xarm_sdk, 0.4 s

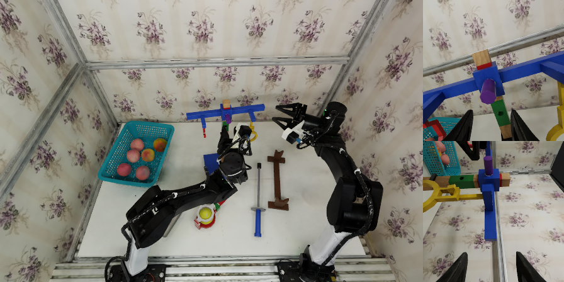R 468 -222 351, 42 91 2, 4 -4 100, 53. L 411 -40 332, 98 10 15, 13 -95 -28, 43. Camera -113 27 923, 63 0 -78, -2 -100 -1
right.set_servo_cartesian([468.3, -222.0, 351.3, 89.0, -2.8, 155.0])
right.set_gripper_position(481)
left.set_servo_cartesian([410.7, -40.2, 332.3, -62.9, -71.3, -110.4])
left.set_gripper_position(386)

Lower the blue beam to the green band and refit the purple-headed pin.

right.set_servo_cartesian([483.7, -205.6, 352.2, 90.1, 0.4, 157.9])
right.set_gripper_position(482)
left.set_servo_cartesian([410.8, -38.3, 341.3, -56.5, -72.2, -116.4])
left.set_gripper_position(375)
